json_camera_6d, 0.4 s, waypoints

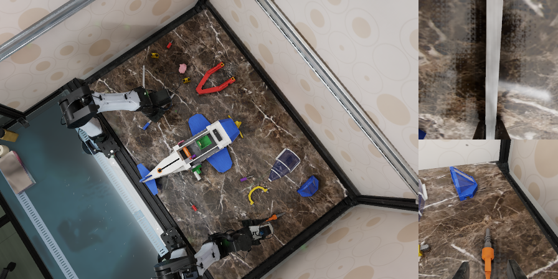R 233 343 1205, 86 -25 44, 35 93 -15, 33. L -247 -112 1364, 1 17 98, 77 62 -11, 8. Camera 1346, 0 -15 -99
{"right": {"position": [0.233, 0.343, 1.205], "rotation": [0.376, -0.278, -0.884, 0.345, 0.927, -0.145], "gripper": 0.033}, "left": {"position": [-0.247, -0.112, 1.364], "rotation": [0.633, -0.763, 0.131, 0.774, 0.623, -0.114], "gripper": 0.008}}

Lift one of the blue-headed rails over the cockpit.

{"right": {"position": [0.233, 0.343, 1.205], "rotation": [0.376, -0.279, -0.884, 0.346, 0.927, -0.146], "gripper": 0.034}, "left": {"position": [-0.246, -0.113, 1.363], "rotation": [0.633, -0.763, 0.129, 0.774, 0.623, -0.115], "gripper": 0.003}}
